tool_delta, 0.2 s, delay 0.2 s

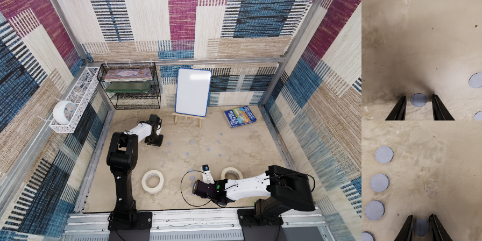R 115 894 281, -12 84 52, 98 1 22, 21. L -171 894 536, 4 98 18, 98 -1 -19, 36. Camera 908, -1 78 63, 100 2 0

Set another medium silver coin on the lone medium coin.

R542489465515514510515 L498500502501499500476
